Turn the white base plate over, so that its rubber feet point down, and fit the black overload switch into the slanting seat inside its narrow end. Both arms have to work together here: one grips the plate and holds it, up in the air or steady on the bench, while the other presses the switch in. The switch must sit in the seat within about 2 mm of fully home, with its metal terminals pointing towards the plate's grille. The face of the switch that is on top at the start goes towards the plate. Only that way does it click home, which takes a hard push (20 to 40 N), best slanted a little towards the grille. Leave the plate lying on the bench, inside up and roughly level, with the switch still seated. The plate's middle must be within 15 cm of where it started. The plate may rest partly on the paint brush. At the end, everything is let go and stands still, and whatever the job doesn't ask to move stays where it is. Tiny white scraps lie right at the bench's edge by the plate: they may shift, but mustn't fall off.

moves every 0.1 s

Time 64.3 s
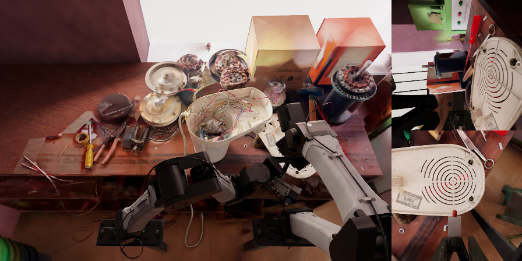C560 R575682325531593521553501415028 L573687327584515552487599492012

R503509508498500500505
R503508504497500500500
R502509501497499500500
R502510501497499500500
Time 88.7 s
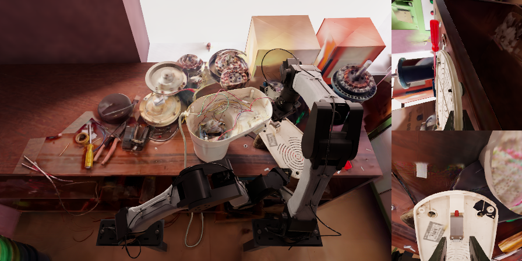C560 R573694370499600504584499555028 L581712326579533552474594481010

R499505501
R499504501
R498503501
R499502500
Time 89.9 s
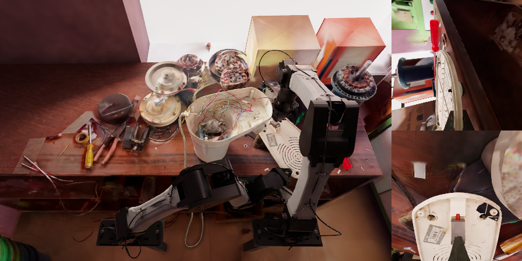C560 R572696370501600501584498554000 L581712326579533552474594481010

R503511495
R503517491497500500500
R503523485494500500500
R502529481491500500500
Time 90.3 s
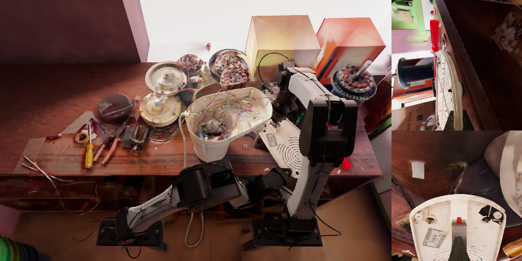C560 R572699369501600501584499554000 L581712326579533552474594481010

R502532478490500500500
R502535474487500501500
R502539469484500501500
R502540468484500501500
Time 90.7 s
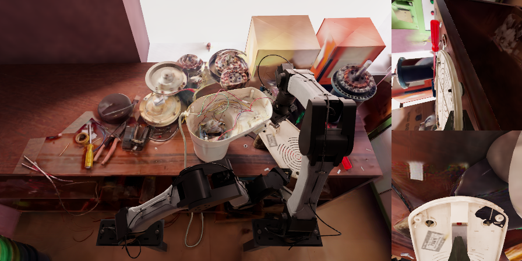C560 R572701369501600501584499554000 L581712326579533551474594479010

R502543466483500501500
R502546463482500501500
R502548460481500501500
R502548460480500501500
R501550458479500501500
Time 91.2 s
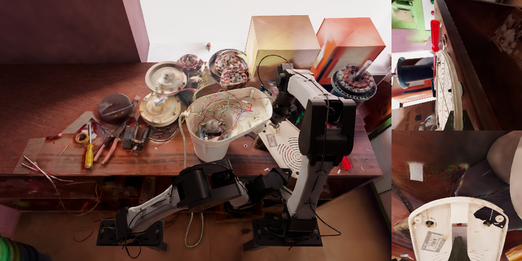C560 R572701370501600501584499554000 L581712326579533551475594479010

R501552457478500501500
R502554455477500501500
R502555453477500501500
R502555453477500500500
R502555452477500500500
R502555452477500500500
R502555452477500500500
R502554452477500500500
R502554452477501500500
R502554452477500500500
R502554452477500500500
R502554452477500500500
R502554452477500500500
R503554452477500500500
R503554452477500500500
R503554452477500500500
R500500500500500500500
hold
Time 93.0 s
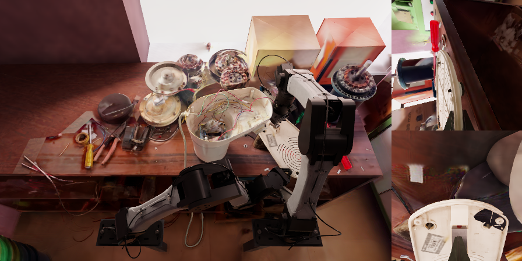C560 R571701370500600501584499554000 L581712326579533551473594481010

R500503496
R501506493 L500500500498499498491
R501506493 L500500500498499498491
R503498491497500499500 L500500500498499498491
R505489489497500499500 L500500500498499498491
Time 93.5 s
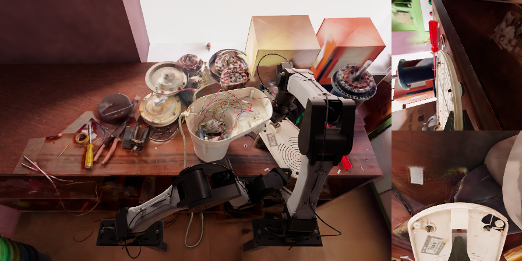C560 R571700370500600501584499554000 L581712326579533552472594482010

R512478484
R519469483 L500500500498499498491
R516472488
R514477497505500499500
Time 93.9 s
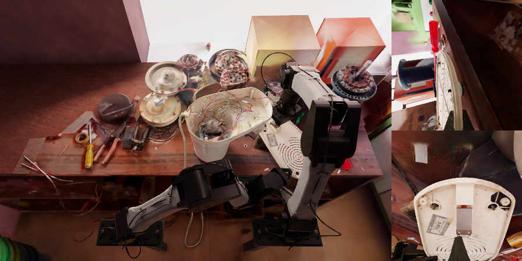C560 R574696365501600494585503553000 L581712326579533551472594482010

R507482503506499499500
R504484502505498499500
R504484502505498499500
R504484502505499500500
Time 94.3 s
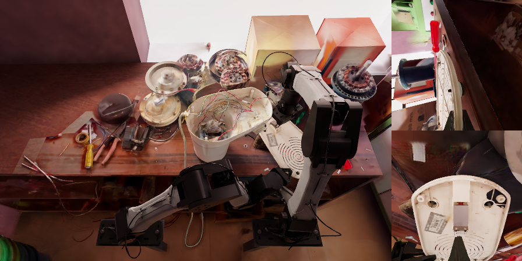C560 R575695365501600496584501554000 L581712326579532552473595482010

R503486502505499500500
R503492501503500500500 L500502500
R502498499 L500502500
R501502498 L500502500
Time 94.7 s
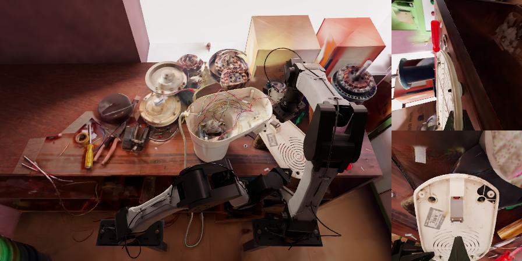C560 R575692365502600499584499554000 L581712326579532552474595481010

R500503499 L500502500
R500503499
R500502499 L500502500
R500502498 L500502500
R500502499 L500502500
R500502499
R500502499
R500502499
R500502499
R500502499
R500502499
R500502499
R500502499
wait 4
R502500501499518497500
R503500502499536495500
R504500506499554491500
R504500511500565489500
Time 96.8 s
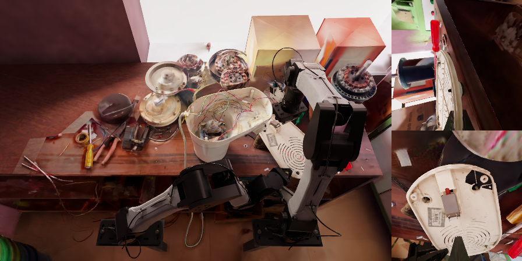C560 R577692363506600494597496523000 L581712326579532552474595481010

R500502514502571487500
R496503515502574486500
R492505516503574486500
R490508517503574485500
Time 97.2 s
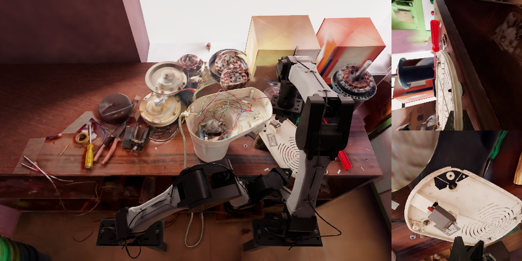C560 R575693365511598483588482456000 L581712326579532552474595481010

R488510515503562487500
R487510515504550489500
R490507512504532492500
R493503510504518495500
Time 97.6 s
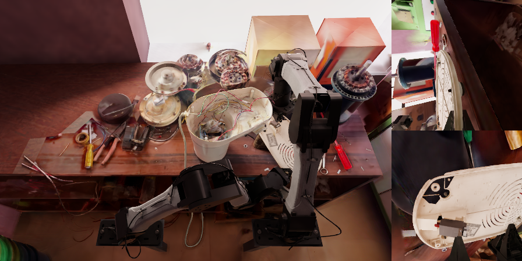C560 R573696368512597478557475421000 L581712326579532552474595481010

R495501507503509497500
R495500507502504498500
R495500507
R495500507
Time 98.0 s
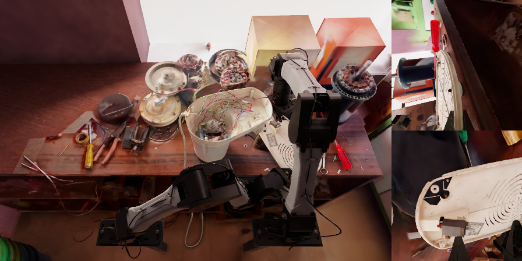C560 R572695369512597479552476418000 L581712326579532552474595481010

R496502505
R498502502
hold
hold
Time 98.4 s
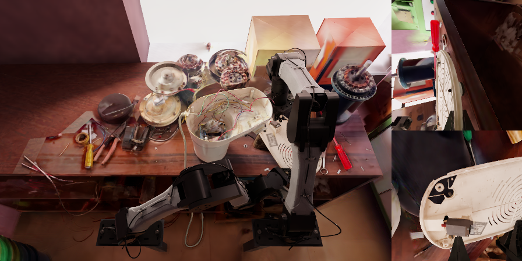C560 R571696369513597479551476418000 L581712326579532552474595481010

hold
hold
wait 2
R502502499
R503505498501500499500
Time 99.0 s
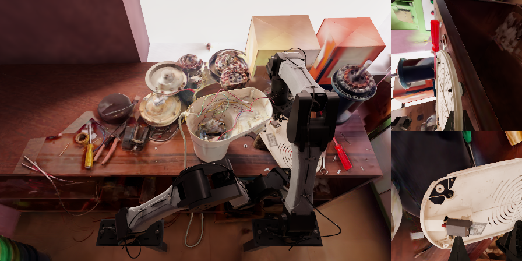C560 R571696370513597480551476418000 L581712326579532552474595481010

R503507497
R504509494
R503511493498500500500
R502515493497500501500
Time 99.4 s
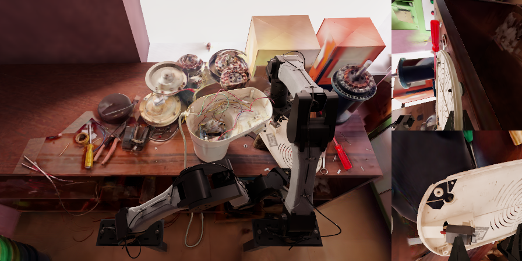C560 R572699369514597480551475418000 L581712326579532552474595481010

R502522491495501501500
R502529489492501502500
R502535486490501502500
R502539483489501502500
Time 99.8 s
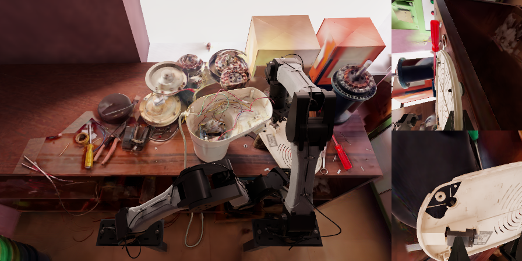C560 R572702369514597479551474418000 L581712326579532551475595480010

R501536482490501503500
R501540480489502503500
R500544478487502503500
R501546477487502503500 L499500500502501502491
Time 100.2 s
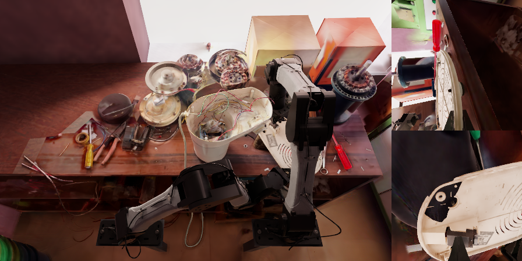C560 R571702370514597479552475418000 L581712326580532551476595478010

R501548476486502503500 L499501500503501502491
R501548476486502503500 L499501500503501503491
R501550475485502503500 L499501500503501503491
R501552474485502503500 L498501500504501503491
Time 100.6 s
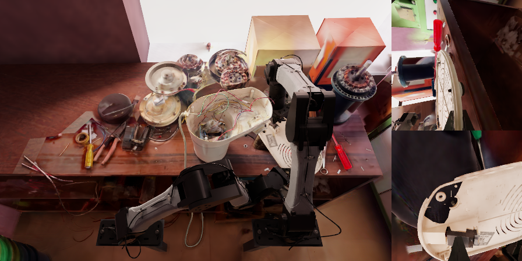C560 R571703370514597479552475418000 L581711326580532551477595477010

R501554473484502504500 L498502500504501504491
R501555473484502504500 L498502500504501504491
R501554473484502504500 L498502500504501504491
R501554473484502504500 L498502500504501504491
R501554473484502504500 L498502500504501504491
R501554473484502503500 L498502500505501505491
R501554473484502503500 L498502500505502505491
R501553473484502503500 L498502500505501504491
R501553473484502503500 L498502500505501504491
R501554473484502503500 L498503500505502505491
R501553473484502503500 L498503500505502505491
R501553473484502503500 L498503500505502505491
R502537479488502503500 L498503500505502505491
R502520485492501502500 L498503499505502505491
R502506488495501501500 L498503499505502505491
R502492492498500500500 L498503499505502505491
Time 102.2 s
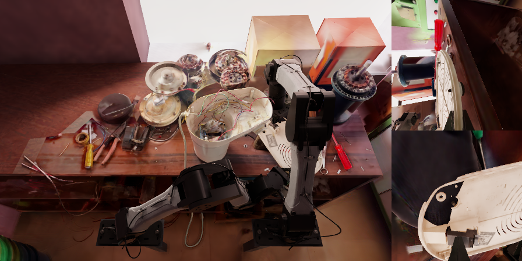C560 R571703370514597479552475418000 L582711326580531552477595477010

R502484495500500500500 L498502500505501505491
R502478498502500500500 L498502500503501503491
R504472495
R506467492
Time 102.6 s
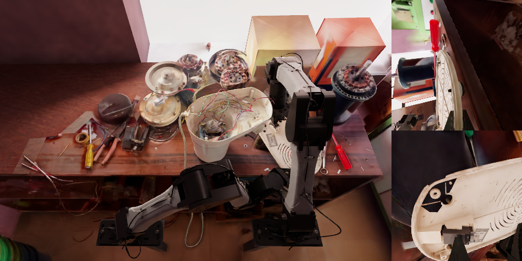C560 R572700368514596475552471419000 L581712326579532552473595481010

R508468493505500501500
R509471495506500501500
R509476493505500501500
R510483489
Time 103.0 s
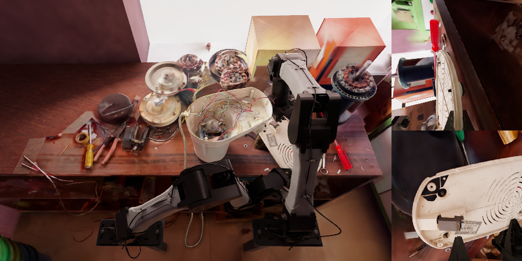C560 R572695367514597478552474418000 L581712326579532552474595481010

R511486487
R511486488
R509485491503500500500
R508486494504500500500
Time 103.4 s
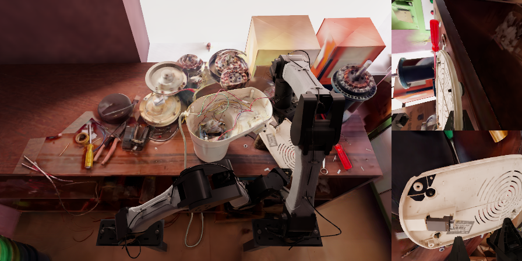C560 R574694364514596476551473419000 L581712326579532552474595481010

R506488496504500500500
R506488496503500500500
R505489497503500501500
R505488497504500501500
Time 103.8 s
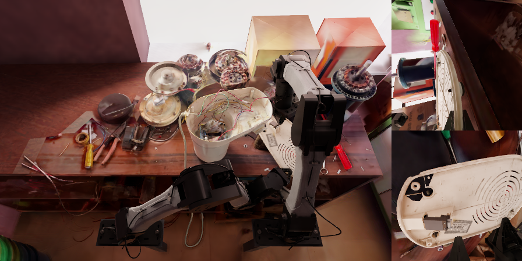C560 R574693363514596477552473419000 L581712326579532552474595481010

R504490498503500501500
R502493499
hold
hold
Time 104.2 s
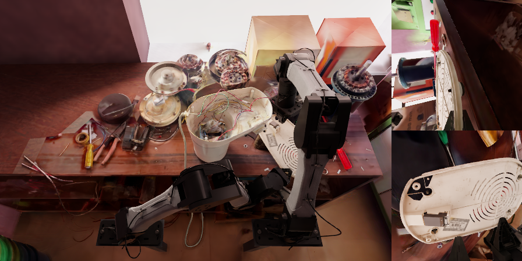C560 R575691363514597480552475418000 L581712326579532552474595481010

hold
hold
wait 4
L500499499500500500521
L500498499500500500521
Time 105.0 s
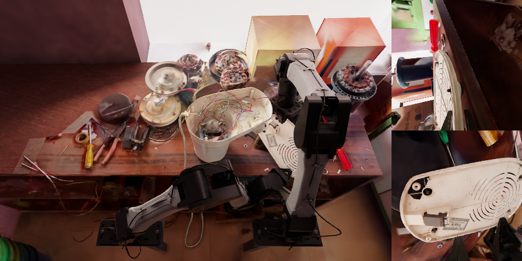C560 R575691363514597480552475418000 L581712326579532552476595479022

L501495501502500500515
L500501501503501504500
L493502498504502504500
L486501495505502504500
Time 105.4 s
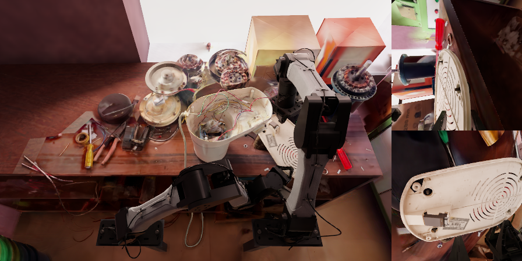C560 R575691363514597480552475418000 L580711325580531552479595476029

L479501493505502505500
L478501495505501506500
L481500497505500506500
L479494498506500505500
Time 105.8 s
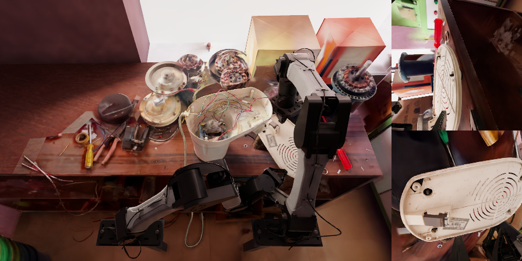C560 R575691363514597480552475418000 L574711323580532551478594475029

L475489499506500505500
L482489500507500505500
L496481503508501501500
L509465507510501496500
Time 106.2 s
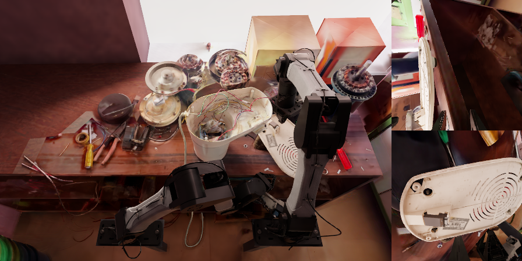C560 R575691363514597480552475418000 L566717320577541549469591472029

L511464508510501495500
L511464508510500495500
L511463508510500495500
L510467508510500496500
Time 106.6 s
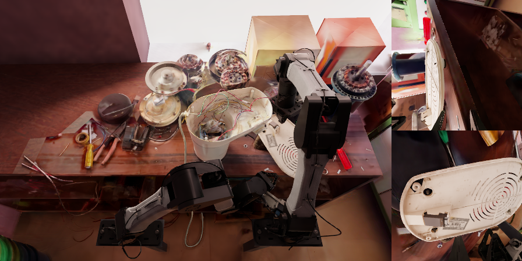C560 R575691363514597480552475418000 L567712321579537549472593475029

L507478507508500498500
L504490505505499500500
L503496504503499500500
L502497503
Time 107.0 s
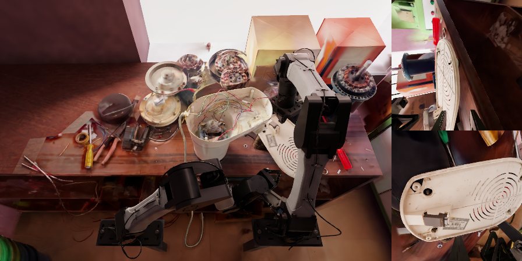C560 R575691363514597480552475418000 L568709322579533551473594480029

L501499501
hold
hold
hold
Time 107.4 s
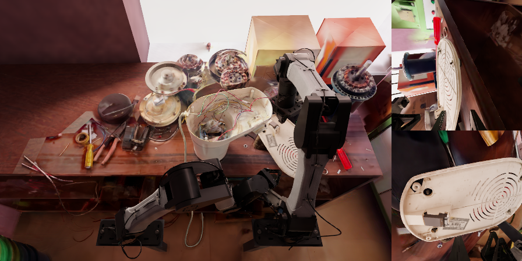C560 R575691363514597480552475418000 L568708322579533551473594481029

hold
hold
hold
hold
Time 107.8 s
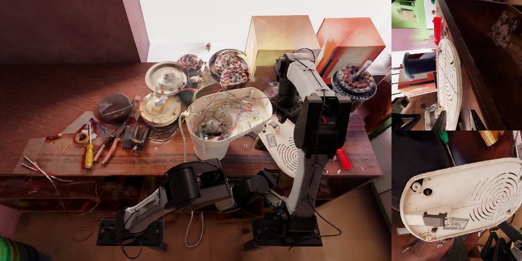C560 R575691363514597480552475418000 L569708322579533551473594481029

hold
hold
hold
hold
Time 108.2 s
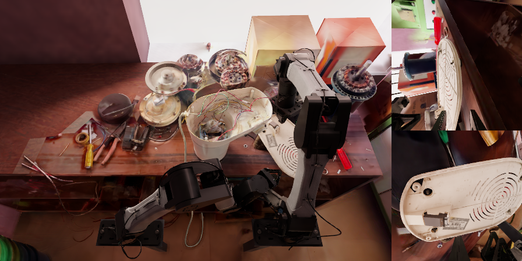C560 R575691363514597480552475418000 L569708322579533551473594481029

hold
hold
hold
hold
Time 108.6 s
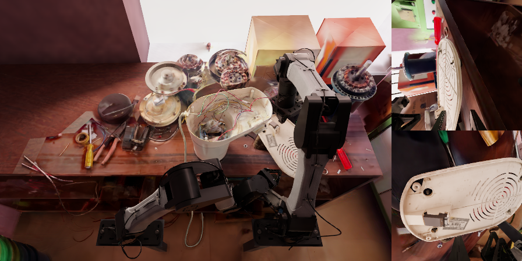C560 R575691363514597480552475418000 L569708322579533551474594481029

done
